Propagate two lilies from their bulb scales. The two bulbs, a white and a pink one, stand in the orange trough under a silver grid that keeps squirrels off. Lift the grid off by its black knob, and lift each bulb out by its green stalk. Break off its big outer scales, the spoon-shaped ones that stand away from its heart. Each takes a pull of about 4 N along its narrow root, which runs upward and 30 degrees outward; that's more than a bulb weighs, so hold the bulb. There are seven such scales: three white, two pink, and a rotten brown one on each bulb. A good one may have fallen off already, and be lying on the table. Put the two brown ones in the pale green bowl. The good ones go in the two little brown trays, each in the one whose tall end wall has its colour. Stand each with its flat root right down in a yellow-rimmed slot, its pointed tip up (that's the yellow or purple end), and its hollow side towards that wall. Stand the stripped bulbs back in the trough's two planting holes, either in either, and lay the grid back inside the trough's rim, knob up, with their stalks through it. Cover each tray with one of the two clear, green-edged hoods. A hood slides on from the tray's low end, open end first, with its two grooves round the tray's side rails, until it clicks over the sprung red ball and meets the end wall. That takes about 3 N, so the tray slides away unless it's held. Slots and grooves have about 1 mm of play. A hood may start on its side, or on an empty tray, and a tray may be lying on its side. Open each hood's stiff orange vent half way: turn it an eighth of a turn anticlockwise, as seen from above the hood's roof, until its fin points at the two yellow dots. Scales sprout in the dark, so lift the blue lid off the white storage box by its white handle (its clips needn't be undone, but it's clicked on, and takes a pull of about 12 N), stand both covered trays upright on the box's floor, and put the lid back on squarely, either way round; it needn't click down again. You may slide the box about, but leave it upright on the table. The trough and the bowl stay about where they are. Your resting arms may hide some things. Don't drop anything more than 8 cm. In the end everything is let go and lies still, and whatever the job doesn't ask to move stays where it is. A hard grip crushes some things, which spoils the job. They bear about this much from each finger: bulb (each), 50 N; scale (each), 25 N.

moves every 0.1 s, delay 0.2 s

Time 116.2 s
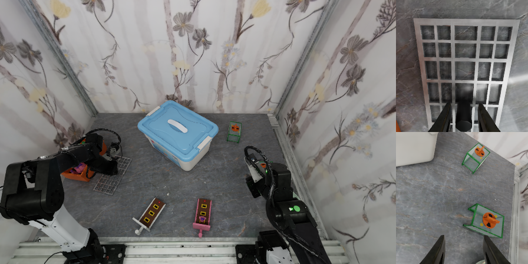C550 R557661331495563577588466533045 L396699346506599514597497476033

L497495499
L497475499503500502500
L496454500505500502500
L495447501505500502500
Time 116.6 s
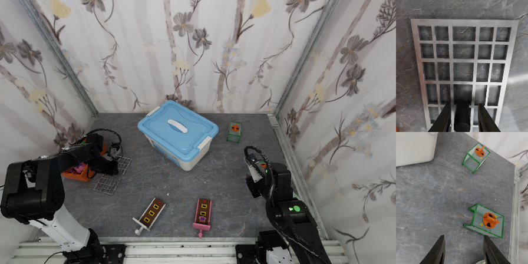C550 R557661331495563577588466533045 L397699346506599514597497476033

L494451501503500502500
L491463502497503500500
L487471503492505499500
L479466512494508498500
